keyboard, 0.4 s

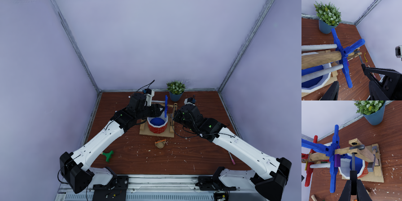R 133 618 406, -28 60 75, 85 51 -10, 11. L 36 576 416, 71 47 52, 69 -60 -41, 50. Camera 895, -2 77 64, 100 3 0

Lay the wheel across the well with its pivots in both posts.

R> w4 x11 L> x1
